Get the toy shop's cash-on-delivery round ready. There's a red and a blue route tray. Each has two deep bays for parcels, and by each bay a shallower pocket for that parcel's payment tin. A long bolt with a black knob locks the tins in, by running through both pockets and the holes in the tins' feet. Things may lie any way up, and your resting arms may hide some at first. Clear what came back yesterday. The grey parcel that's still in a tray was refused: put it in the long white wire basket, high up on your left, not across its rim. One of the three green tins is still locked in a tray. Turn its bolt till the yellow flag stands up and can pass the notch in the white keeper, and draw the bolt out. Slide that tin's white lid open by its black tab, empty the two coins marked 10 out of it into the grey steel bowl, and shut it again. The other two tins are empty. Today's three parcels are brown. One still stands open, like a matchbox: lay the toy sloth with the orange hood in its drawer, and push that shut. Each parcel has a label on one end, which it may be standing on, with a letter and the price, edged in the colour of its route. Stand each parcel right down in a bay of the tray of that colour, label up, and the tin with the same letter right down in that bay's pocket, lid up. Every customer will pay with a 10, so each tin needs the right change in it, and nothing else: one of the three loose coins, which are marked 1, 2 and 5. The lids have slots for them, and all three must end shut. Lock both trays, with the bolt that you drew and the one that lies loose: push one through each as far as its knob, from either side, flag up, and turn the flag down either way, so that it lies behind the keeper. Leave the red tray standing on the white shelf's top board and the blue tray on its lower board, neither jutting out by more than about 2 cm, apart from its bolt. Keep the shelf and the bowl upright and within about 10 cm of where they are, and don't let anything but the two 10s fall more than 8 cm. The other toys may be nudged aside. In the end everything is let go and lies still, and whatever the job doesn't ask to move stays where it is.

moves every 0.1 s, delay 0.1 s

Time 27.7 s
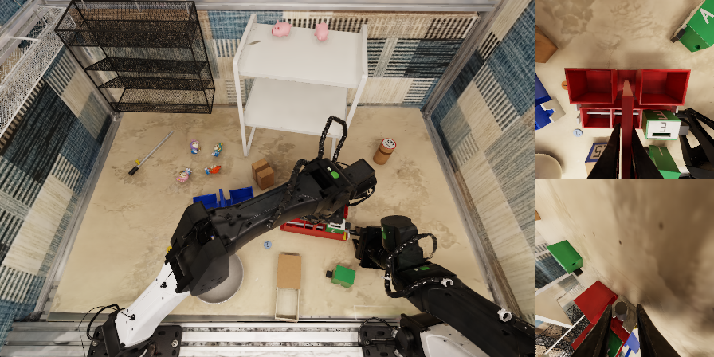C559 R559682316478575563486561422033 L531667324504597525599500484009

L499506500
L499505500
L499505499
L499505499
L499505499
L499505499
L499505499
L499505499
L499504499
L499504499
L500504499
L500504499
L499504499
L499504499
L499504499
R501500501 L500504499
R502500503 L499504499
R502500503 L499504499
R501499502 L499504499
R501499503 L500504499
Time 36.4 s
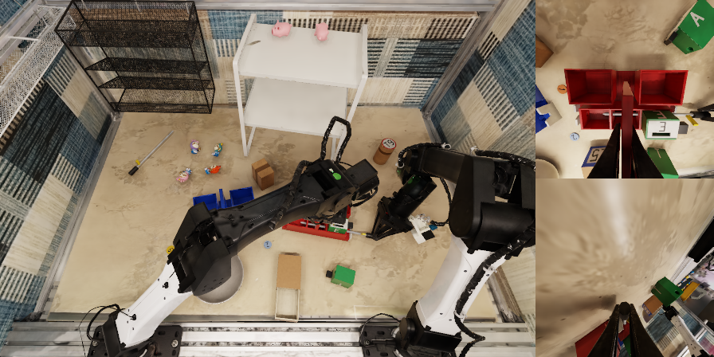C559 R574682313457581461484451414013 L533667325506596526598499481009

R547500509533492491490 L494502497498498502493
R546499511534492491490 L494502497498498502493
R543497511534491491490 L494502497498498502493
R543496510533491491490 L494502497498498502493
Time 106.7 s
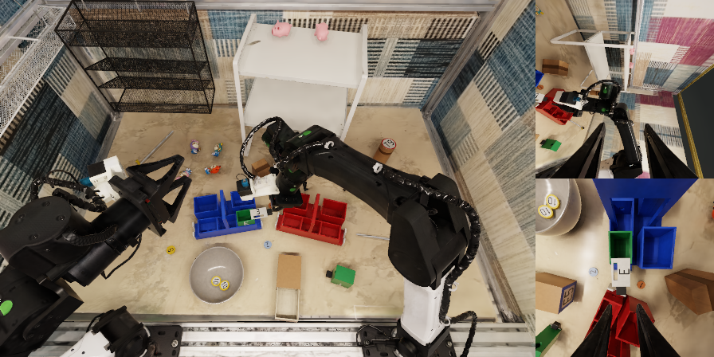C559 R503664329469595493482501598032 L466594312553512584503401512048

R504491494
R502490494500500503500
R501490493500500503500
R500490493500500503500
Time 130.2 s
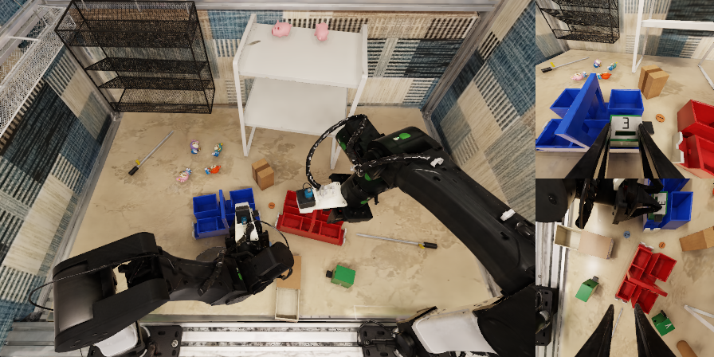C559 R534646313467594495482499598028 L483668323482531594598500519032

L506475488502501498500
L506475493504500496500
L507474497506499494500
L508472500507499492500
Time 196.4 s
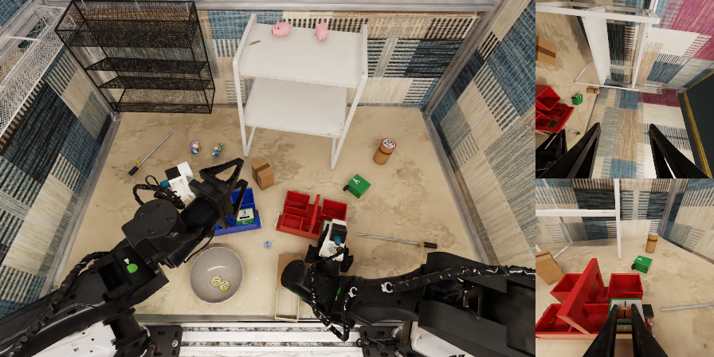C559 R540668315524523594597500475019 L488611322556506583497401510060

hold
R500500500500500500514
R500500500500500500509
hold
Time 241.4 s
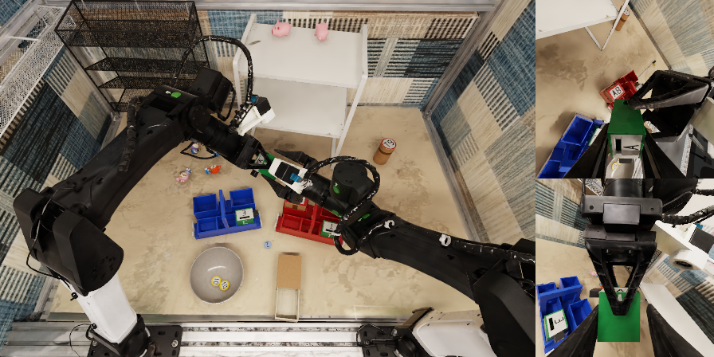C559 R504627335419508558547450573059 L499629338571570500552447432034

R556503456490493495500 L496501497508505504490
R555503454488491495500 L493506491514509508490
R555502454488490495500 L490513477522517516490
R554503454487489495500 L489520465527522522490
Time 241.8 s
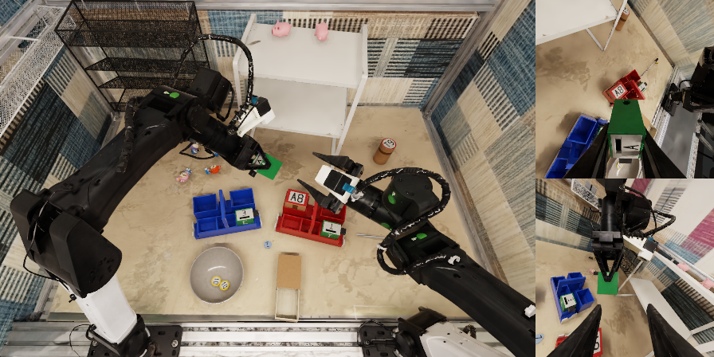C559 R525615326419505559549448570059 L497630336567574502550457425034

R550503458487491496500 L497527463531528525490
R547498463489492498500 L502533468533530527490
R535495474492495499500 L511540484534531527490
R527496484494498499500 L518546495534531526490
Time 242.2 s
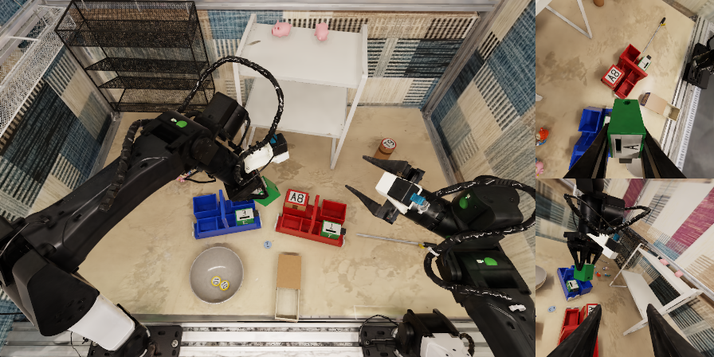C559 R543608320421506561549446568059 L498636322552586505532486406034

R510506488492497500500 L529551506532531525490
R501511490492496500500 L538556512530530525490
R497516491491496501500 L540559515524525522490
R497515493491496501500 L537559514518520518490
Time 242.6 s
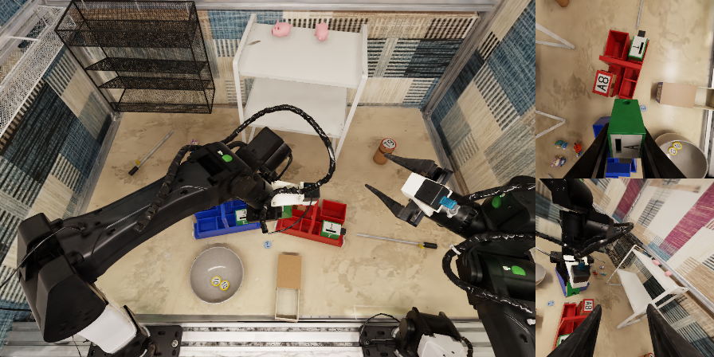C559 R548604317421506562549444567059 L509652318532593516493519402034

R498514494492497501500 L524541513512512511490
R499514494492498501500 L515525511507506505490
R499512495493498501500 L508512510505502502490
R500511497494499501500 L506508508504500501490
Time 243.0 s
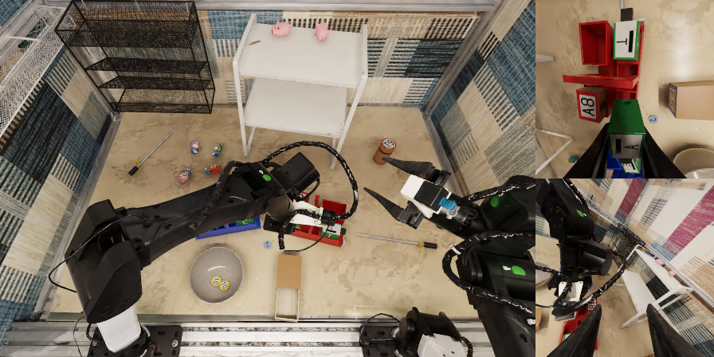C559 R548605316420507560548446570059 L514661319526595518480524405034

R500509499495499500500 L505509507
R500506499497500500500 L504509506
R500504499 L504509505
L504510504
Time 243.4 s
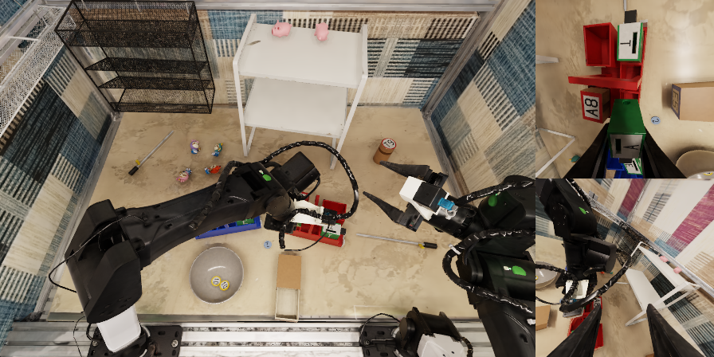C559 R548608316420509559547450572059 L514661319527594520480526405034

L504509503
L503507502
L501503502
L501499502
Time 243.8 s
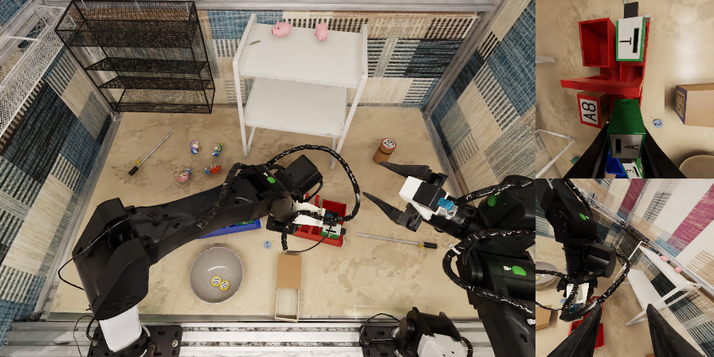C559 R548608315420510559547450573059 L515664320525595521480526406034

L500498501
hold
hold
hold
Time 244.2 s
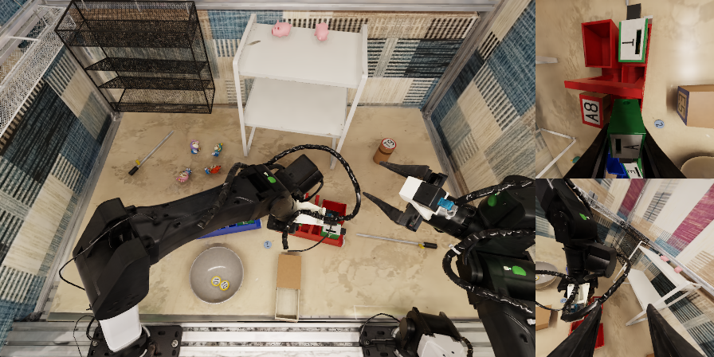C559 R548608315420510559547450573059 L515663321525594522480527406034

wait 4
L500501500
L501501501500500499490
L501503501
L502506502501500498490
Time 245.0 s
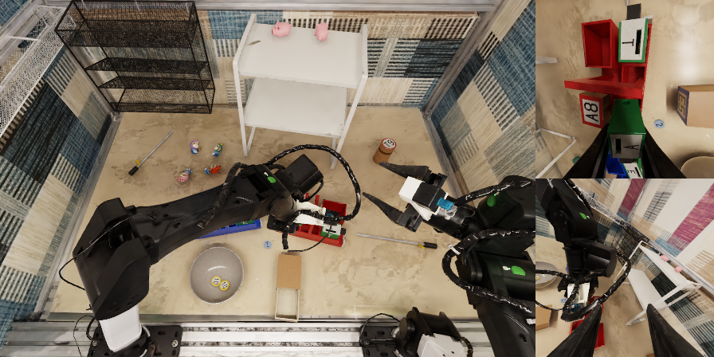C559 R548608316420510559547450573059 L515663321525594522480527406034

L501509501
L499512500500499498490
L497514499
L498513498
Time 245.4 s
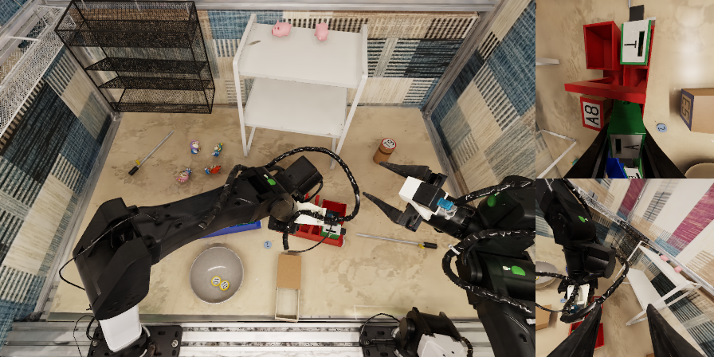C559 R548608316420510559547450572059 L516665321527594523481529406034

L498510498
L498508498
L498506497
L498504498
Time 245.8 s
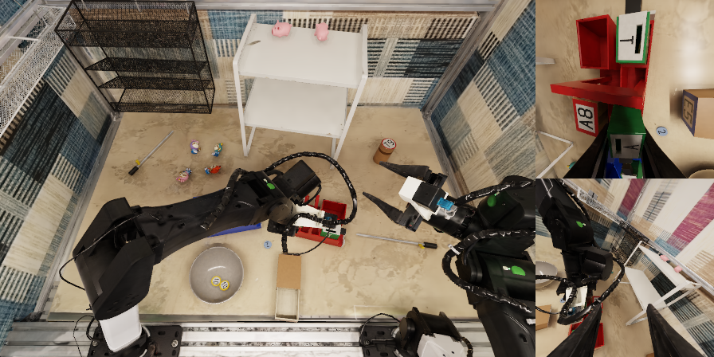C559 R548608316420510559547450572059 L516667321527593523481529406034

L498503498
L498503498
L497503497
L498502497
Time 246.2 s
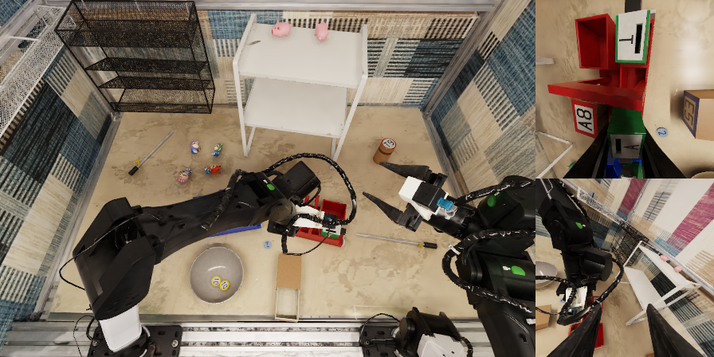C559 R548608316420510559547450572059 L515668321527593523481529406034

L499499498
L499498498
L499498495
L498498494
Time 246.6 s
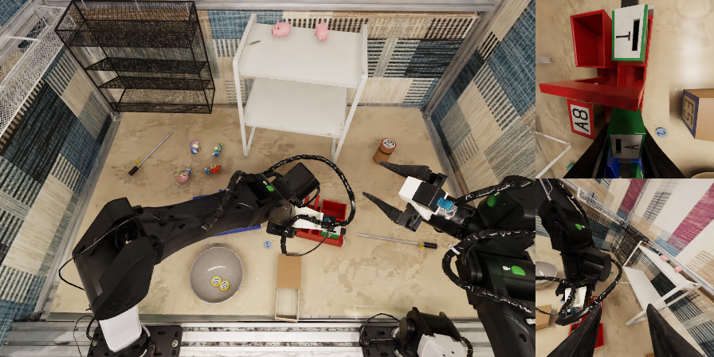C559 R548608316420510559547450572059 L515669320527593523481529406034

L498498493
L498498493
L498498494
L498498495
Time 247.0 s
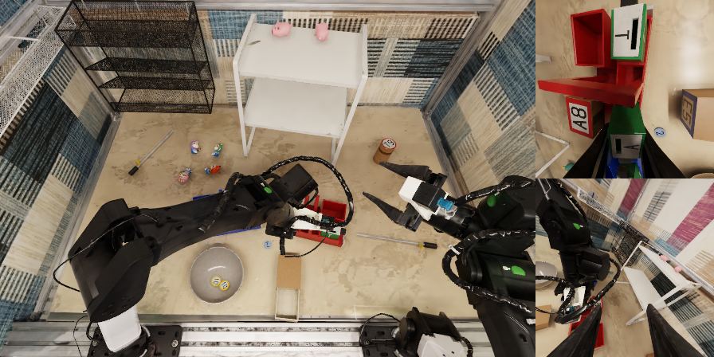C559 R548608316420510559547450572059 L515669320528593523482529406034

L498498496
L497498496
L495498497
L493499497
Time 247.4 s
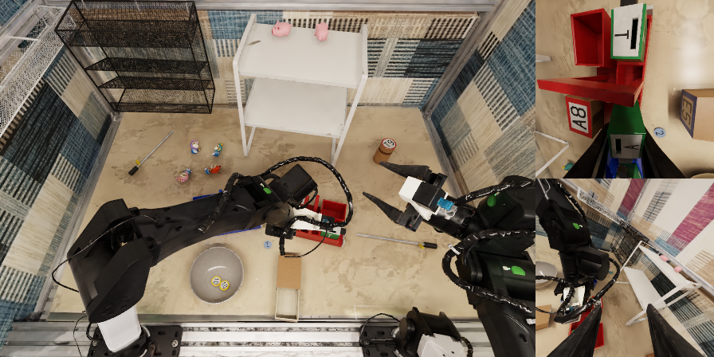C559 R548608316420510559547450572059 L515669320528593524482529406034

L492499497
L492499496
L493499496498501503490
L494498496498501503490
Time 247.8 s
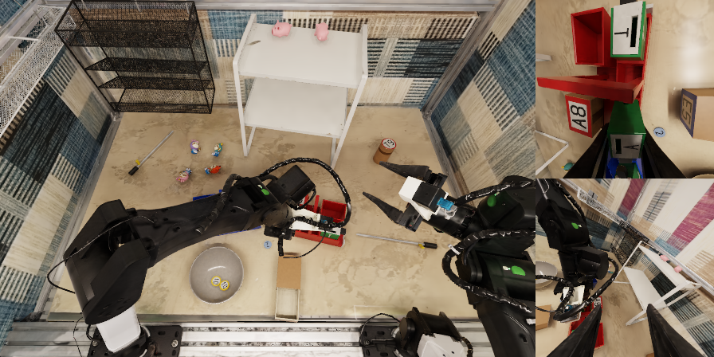C559 R548608316420510559547450572059 L514669320529593524483530406034

L494500496498501503490
L494501495497501504490
L493504495496501506490
L492507494494501508490
L492509494492501511490
L494512495490501512490
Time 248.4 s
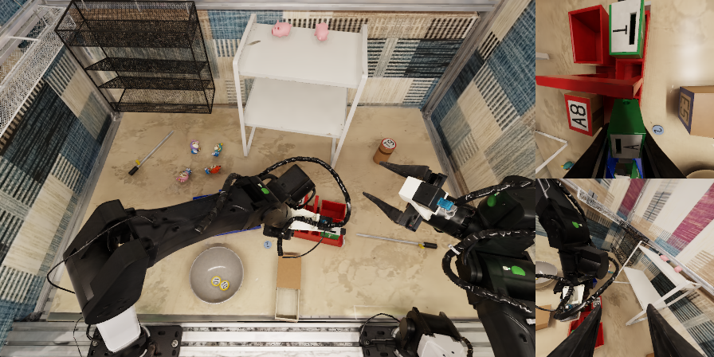C559 R548608316420510559547450572059 L513668319526594522482527405034

L495515496489501513490
L494515496489501514490
L494514495489501514490
L494514495489501514490
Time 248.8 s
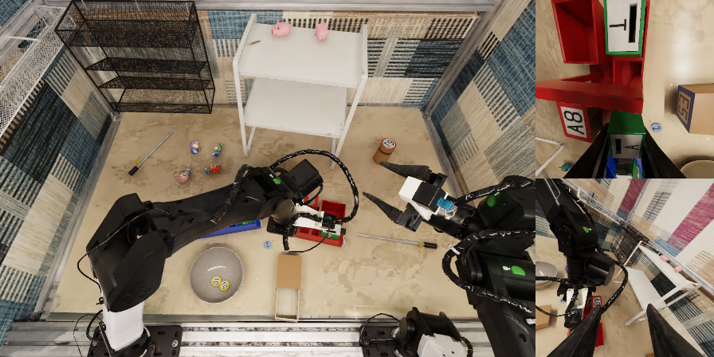C559 R548608316420510559547450572059 L514670320519597516480520404034

L494515496489501514490
L494516496489501514490
L495515497490501513490
L496514497491501512490
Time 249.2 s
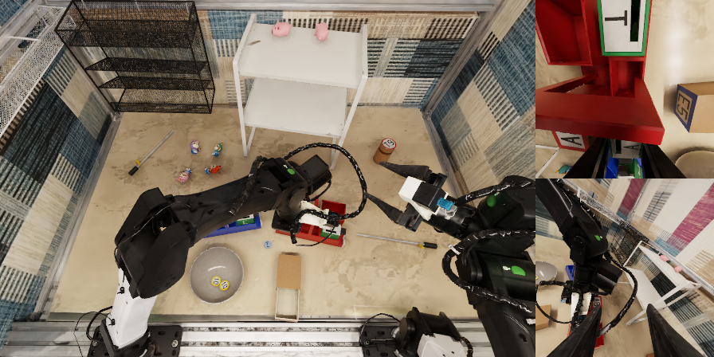C559 R548608316420510559547450572059 L515672321509599507479509403034

L496511497493501509490
L497509498495501507490
L499508499496501505490
L500508500497501504490
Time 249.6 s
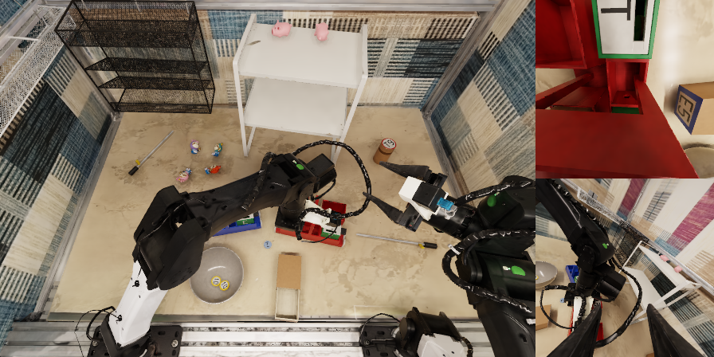C559 R548608316420510559547450572059 L515674321505600504478505403034

L500508500497501504490
L499507500498501503490
L499507500498501503490
L499507500498501503490
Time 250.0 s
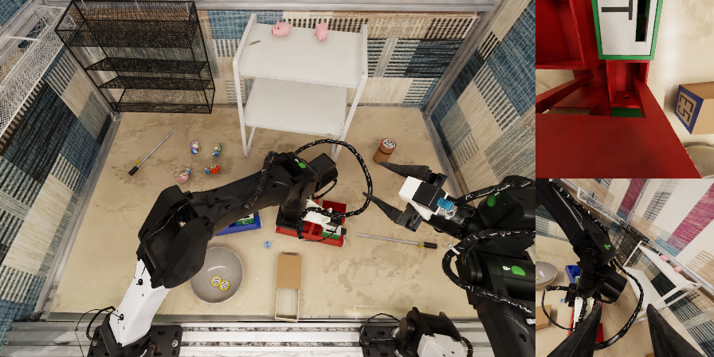C559 R548608316420510559547450572059 L515674321504600503478504402034

L499507500498501503490
L499506499
L499504499
L498501499
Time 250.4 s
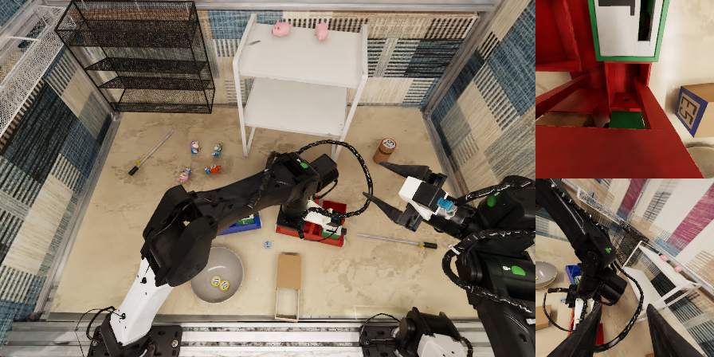C559 R548608316420510559547450572059 L516675321502600502478502402034

L498501499
L498501499
L498501499
L498501499
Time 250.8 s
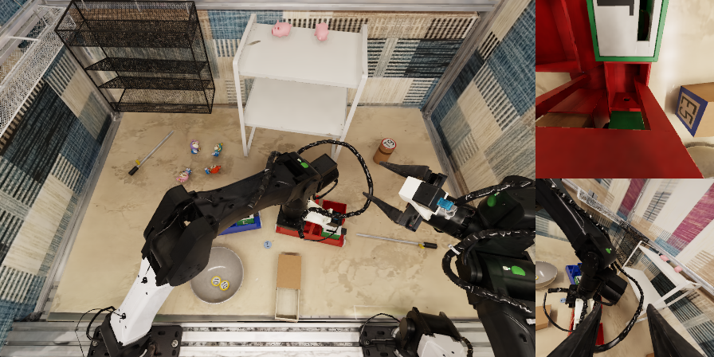C559 R548608316420510559547450572059 L516675321502600502477502403034

L498501499
L498501499
L498501499
L499501499
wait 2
L499501499500500500514
L498501499500500500509
L496497497499500501505
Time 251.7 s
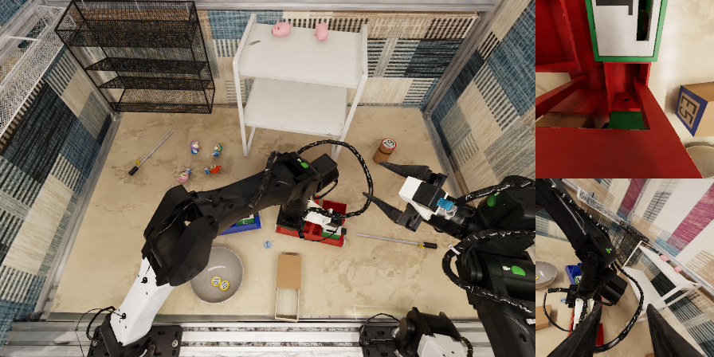C559 R548608316420510559547450572059 L516675321502600502477502403040

L493494495498500503500
L493481495498500502500
L495469496
L496463497501501499500
